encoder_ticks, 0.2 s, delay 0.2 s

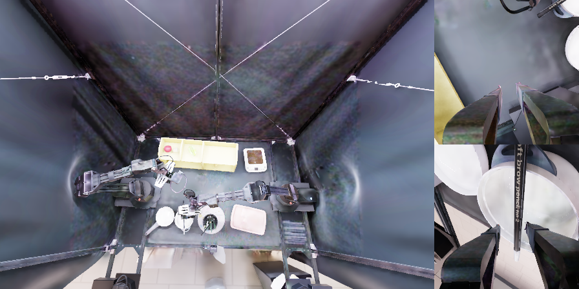R joints 7 47 -35 21 47 76, -153 186 79, -34 47 -82, 11 -84 -53, 23. L joints 20 -35 36 -10 77 42, 43 255 221, -10 -23 -97, -93 37 1, 14. Camera -216 3 1248, 44 -1 -90, 2 -100 2
2133,2579,1648,2284,2586,2914,23,2274,1648,2463,1933,2926,2527,14

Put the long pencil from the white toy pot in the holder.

2132,2617,1612,2282,2590,2918,24,2299,1662,2438,1954,2951,2518,13
